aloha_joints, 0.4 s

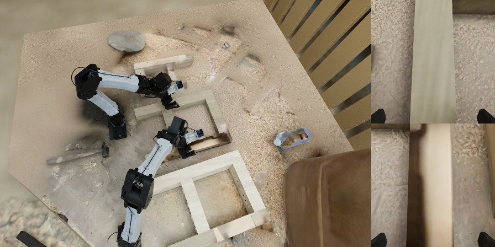R joints 54 127 104 -46 25 45, 358 58 74, 53 2 -85, 7 -100 2, 94. L joints 6 76 40 -17 2 2, 336 342 83, 60 3 -80, 6 -100 0, 94. Camera 242 -306 1106, 10 43 -90, 97 -23 0
[0.112, 1.333, 0.697, -0.289, 0.035, 0.038, 0.99, 0.937, 2.216, 1.807, -0.796, 0.435, 0.778, 0.99]

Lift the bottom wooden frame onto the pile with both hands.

[0.113, 1.442, 0.644, -0.131, 0.040, 0.036, 1.00, 0.926, 2.262, 1.770, -0.704, 0.427, 0.768, 1.00]
